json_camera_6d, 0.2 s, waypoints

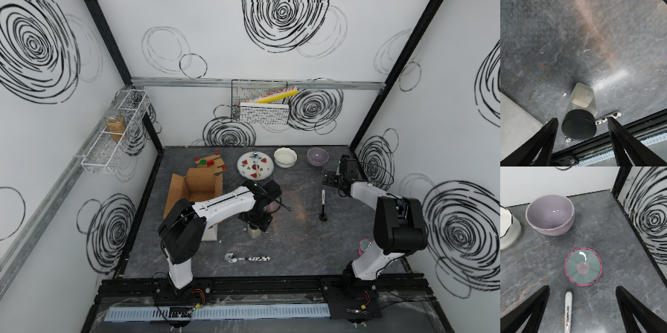R 407 57 985, 16 -7 98, 97 20 -15, 90. L 22 229 835, 2 59 81, 87 39 -30, 71. Camera 884, 2 -64 -77
{"right": {"position": [0.407, 0.057, 0.985], "rotation": [0.184, -0.978, -0.097, 0.969, 0.197, -0.146], "gripper": 0.090}, "left": {"position": [0.022, 0.229, 0.835], "rotation": [0.492, -0.712, 0.502, 0.871, 0.388, -0.302], "gripper": 0.071}}

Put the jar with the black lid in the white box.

{"right": {"position": [0.408, 0.057, 0.984], "rotation": [0.184, -0.978, -0.097, 0.970, 0.197, -0.144], "gripper": 0.091}, "left": {"position": [0.021, 0.230, 0.835], "rotation": [0.491, -0.702, 0.515, 0.871, 0.389, -0.300], "gripper": 0.072}}
